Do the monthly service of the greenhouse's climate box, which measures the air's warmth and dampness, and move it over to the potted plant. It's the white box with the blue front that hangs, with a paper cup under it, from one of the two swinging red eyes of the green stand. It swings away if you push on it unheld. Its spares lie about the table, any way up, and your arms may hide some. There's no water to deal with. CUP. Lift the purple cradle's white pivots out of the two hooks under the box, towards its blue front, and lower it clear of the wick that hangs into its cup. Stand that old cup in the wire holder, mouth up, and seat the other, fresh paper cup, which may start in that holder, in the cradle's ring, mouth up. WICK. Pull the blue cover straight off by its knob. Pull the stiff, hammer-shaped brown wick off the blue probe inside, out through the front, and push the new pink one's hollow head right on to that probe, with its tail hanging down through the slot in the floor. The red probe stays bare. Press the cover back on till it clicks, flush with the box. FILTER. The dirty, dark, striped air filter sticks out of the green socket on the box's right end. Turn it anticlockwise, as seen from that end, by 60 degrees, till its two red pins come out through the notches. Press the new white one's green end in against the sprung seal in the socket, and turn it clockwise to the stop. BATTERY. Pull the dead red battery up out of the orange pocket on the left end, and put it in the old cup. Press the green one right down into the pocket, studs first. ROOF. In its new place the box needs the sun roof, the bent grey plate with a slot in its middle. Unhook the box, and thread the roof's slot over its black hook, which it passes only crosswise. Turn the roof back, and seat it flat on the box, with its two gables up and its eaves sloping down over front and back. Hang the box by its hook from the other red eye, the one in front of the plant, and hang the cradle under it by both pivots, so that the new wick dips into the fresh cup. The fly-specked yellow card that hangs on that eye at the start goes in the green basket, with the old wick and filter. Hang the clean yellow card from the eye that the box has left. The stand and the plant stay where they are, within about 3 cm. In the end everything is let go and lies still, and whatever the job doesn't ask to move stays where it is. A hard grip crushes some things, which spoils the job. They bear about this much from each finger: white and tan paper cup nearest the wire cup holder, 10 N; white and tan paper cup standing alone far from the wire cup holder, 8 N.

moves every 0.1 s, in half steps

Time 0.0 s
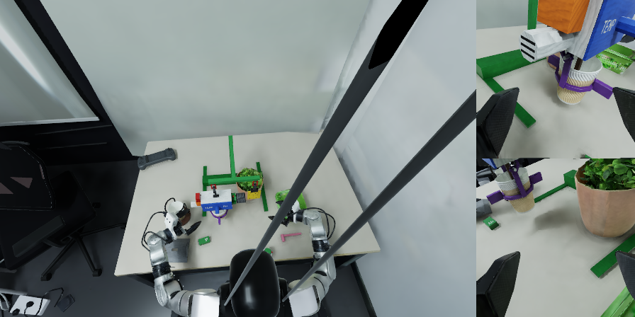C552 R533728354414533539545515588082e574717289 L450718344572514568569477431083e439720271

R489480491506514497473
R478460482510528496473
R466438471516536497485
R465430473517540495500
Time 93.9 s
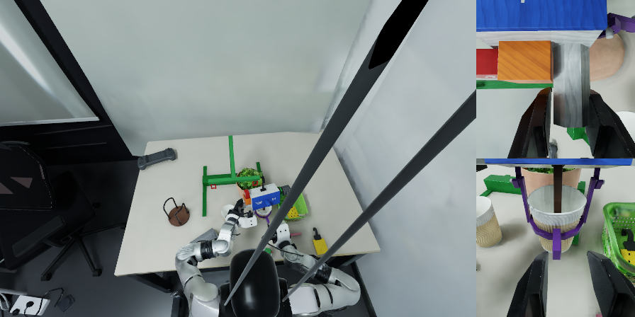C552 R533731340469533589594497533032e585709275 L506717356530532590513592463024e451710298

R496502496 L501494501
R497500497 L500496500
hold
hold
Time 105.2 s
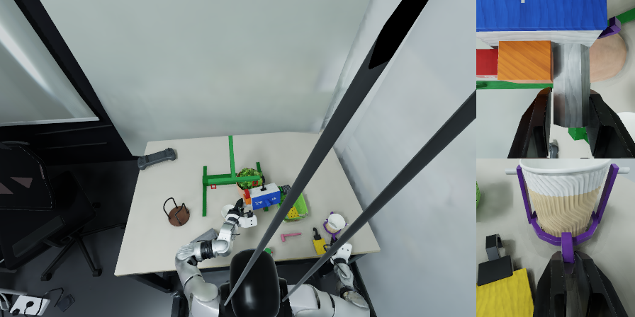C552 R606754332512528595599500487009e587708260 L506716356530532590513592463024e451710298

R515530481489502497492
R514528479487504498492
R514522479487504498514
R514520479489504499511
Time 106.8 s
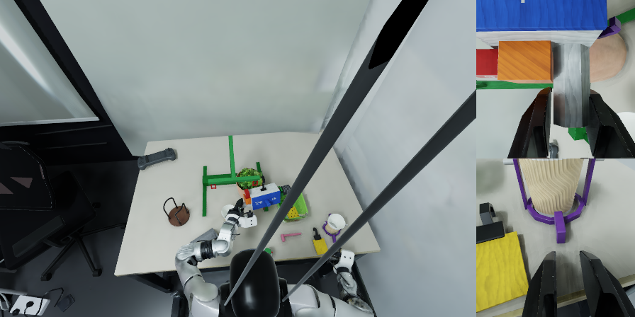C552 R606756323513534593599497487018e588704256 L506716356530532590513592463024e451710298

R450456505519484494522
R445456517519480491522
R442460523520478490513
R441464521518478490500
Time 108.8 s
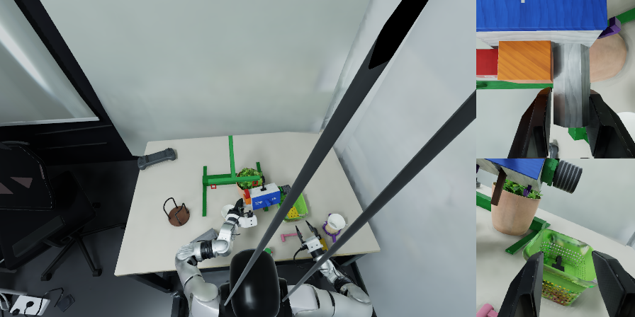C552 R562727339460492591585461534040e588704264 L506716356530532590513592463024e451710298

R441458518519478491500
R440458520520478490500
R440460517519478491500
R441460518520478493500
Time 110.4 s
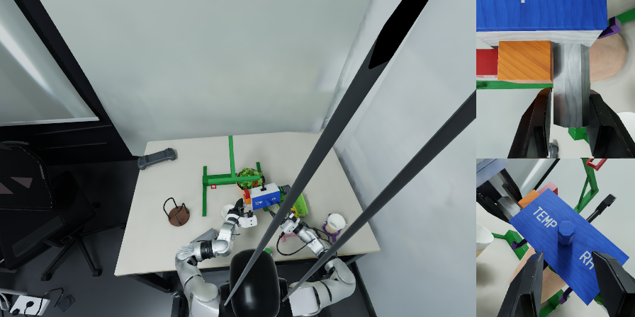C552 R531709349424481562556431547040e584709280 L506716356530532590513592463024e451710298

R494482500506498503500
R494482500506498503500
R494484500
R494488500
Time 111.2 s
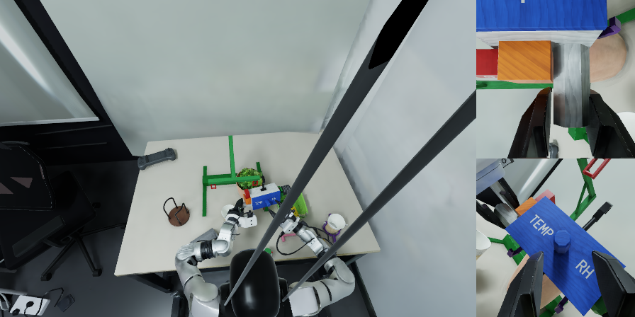C552 R530707350424478561556431546040e583709281 L506716356530532590513592463024e451710298

hold
hold
R488498505499502501500
R480494507499504501500
R473494509
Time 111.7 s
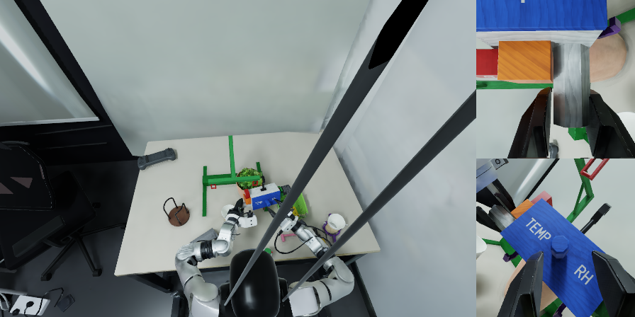C552 R528706351425477562558432545040e583709282 L506716356530532590513592463024e451710298

R477500505497502500500
R481502506
R484502506
R483500508
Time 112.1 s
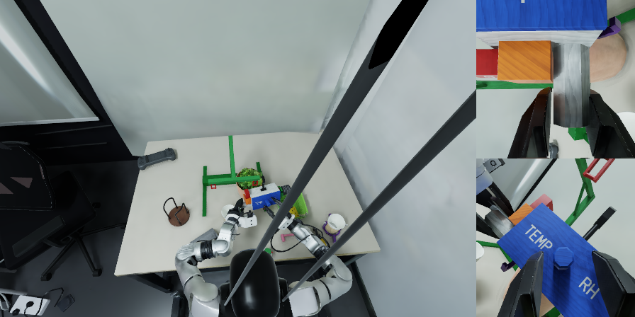C552 R525705352426477563559432545040e582710283 L506716356530532590513592463024e451710298

R483502508
R484502506
R490504504
R496504501
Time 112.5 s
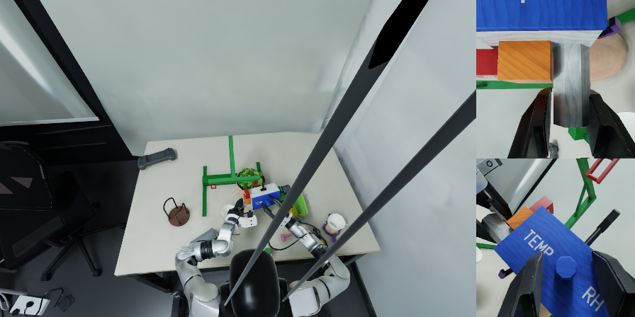C552 R524704354426477563559432545040e581710285 L506716356530532590513592463024e451710298

R496504498500500497460
R497504500500500497460
R496504498500500497474
R497502500500500500485
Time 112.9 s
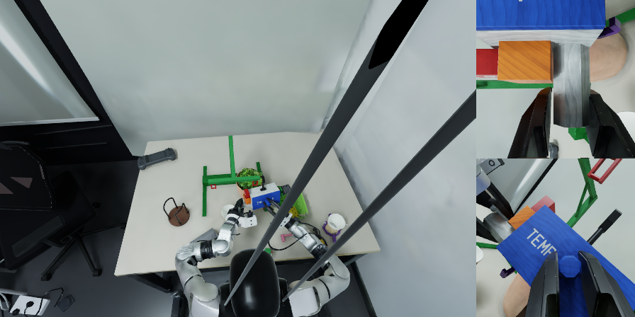C552 R523705353426478563558432545016e581710285 L506716356530532590513592463024e451710298

R500502500500500500485
R500502500500500500485
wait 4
R503496489
R507492478
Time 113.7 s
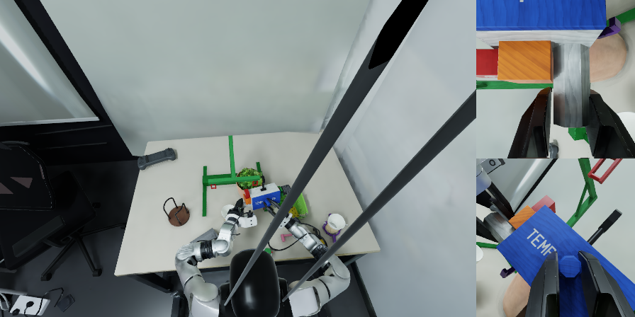C552 R524705353426478564558432544016e581710284 L506716356531532590512592463024e451710298

R507492478
R503488476 L496500501
R500486476 L493500504
R501486475 L491500505
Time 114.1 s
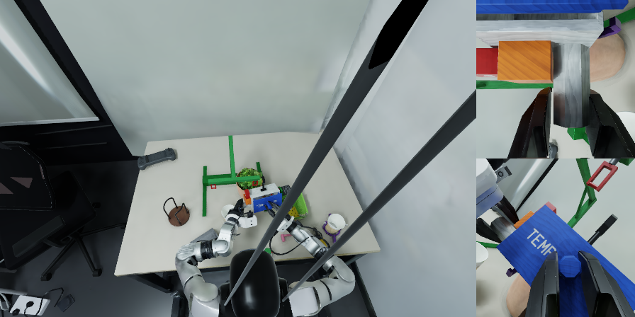C552 R524704349425478563558432545016e584708282 L506717356529532590513592463024e451710298

R505488482
R507486483 L507498499
R507486483 L504498499
R507488483
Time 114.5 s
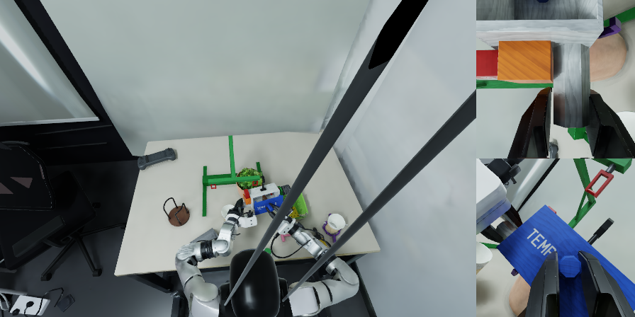C552 R525703347426479563558432545016e585706280 L506716356529532590513592463024e451710298

R503490489
R502492493
R500494497
R501496499
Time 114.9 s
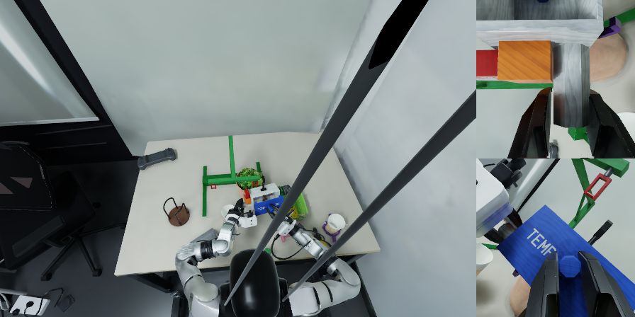C552 R525702346426478563558432545016e586705279 L506716356530532590513592463024e451710298

R501496499
R501496499
R501496499
hold
hold
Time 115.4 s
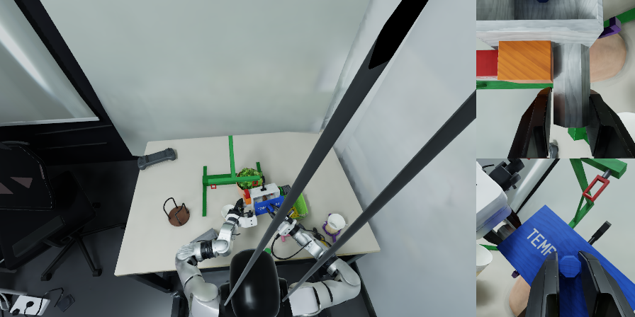C552 R526702346426478563558432545016e586705279 L506716356530532590513592463024e451710298

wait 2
L472492501501498499490
L442484504501496499490
L436484504
R496530501489506499490 L443484500499498496490
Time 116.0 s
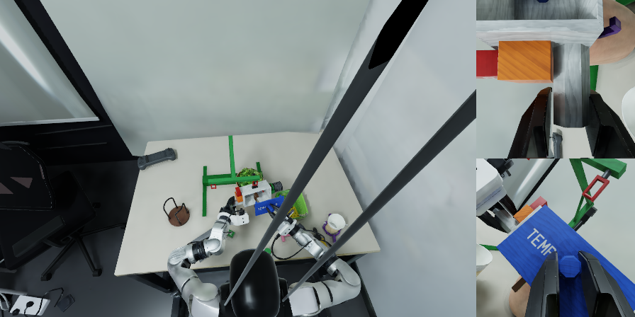C552 R526702346426478564559432545016e586706279 L496714357526531591513593465024e445708294

R493560504479510500490 L445484499500500494490
R490578504473512500490 L439484501500496497490
R487586504467514500490 L466488501
R484590503463518498490 L492494500
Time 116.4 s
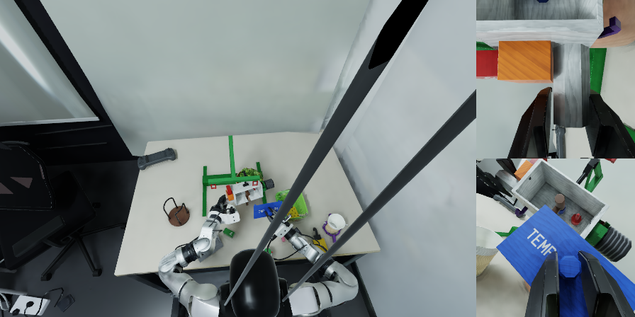C552 R525714347432487572563440549016e584709278 L488711358525529592515593466024e439706289

R487564501472512499490 L501504499
R487560501470512500490 L497506500
R486560502467516503490 L497508500
R481570503460518504490 L497508500
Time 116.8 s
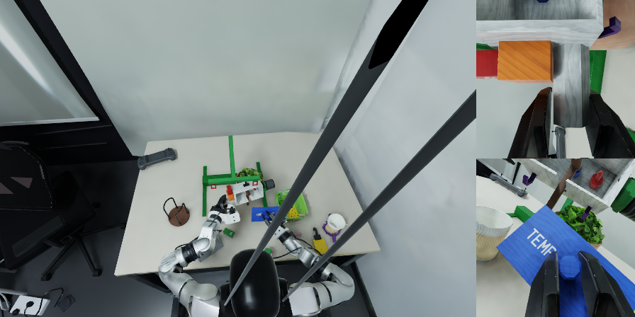C552 R524724348440501580569450553016e583712279 L488711358526529592515593466024e439706289

R480566502459518502490 L497506500
R480562502457518501490 L497504500
R479558500456518502490
R480556499456518502490
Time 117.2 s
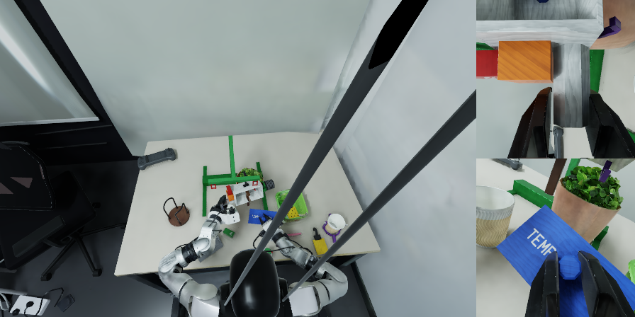C552 R521734350450520584577465553016e579716281 L488712357526530592515592465024e439706289

R480554499456518502490
R480550499456518502490
R480546499457518504490e461526525
R484540501459520502490e459524526
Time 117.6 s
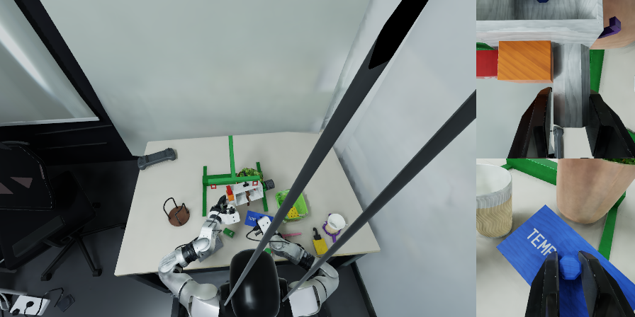C552 R519742350459540582584481551016e574719286 L488711357526530592515592465024e439706289

R487536504459520499490
R491526502459520499490
R490524498457518501490
R492524494459516499490
